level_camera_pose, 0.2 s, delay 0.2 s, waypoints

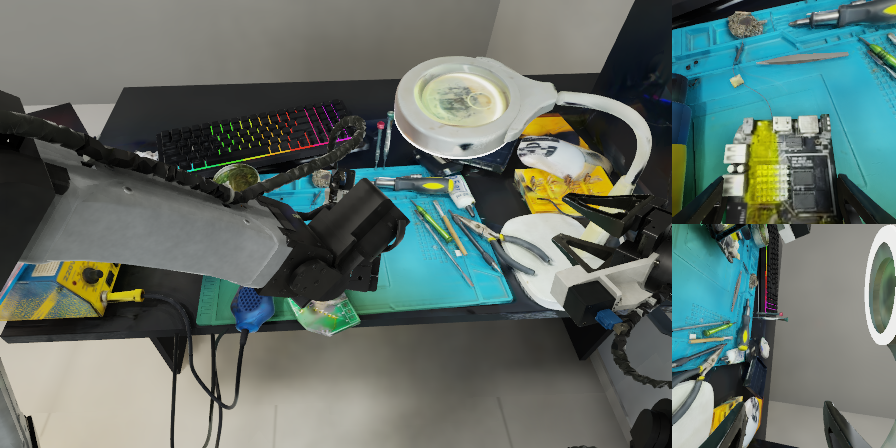R 258 364 329, -61 20 77, -10 -98 18, 55. L -1 495 387, 7 72 69, 99 4 -15, 79. Camera 551, 0 74 67, 100 0 0
R565591332439520577490402518055 L500624347507572569599504485079

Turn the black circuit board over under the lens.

R565591332440520577491402518054 L501616349553568550569499428072
